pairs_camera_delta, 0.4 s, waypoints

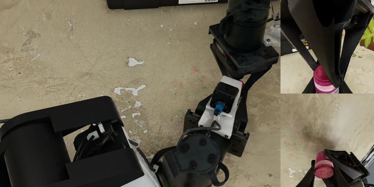R 155 -17 727, 4 69 72, 34 67 -66, 33. L 155 2 750, 45 -76 46, 89 37 -26, 35. Camera 716, 0 -54 -84

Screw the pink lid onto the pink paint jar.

R: position x=+3 y=-4 z=-1 rotation rx=-0.5 ry=+15.7 rz=+13.2 grip=-18 | L: position x=+1 y=+3 z=+0 rotation rx=+0.7 ry=-1.8 rz=+1.1 grip=-6
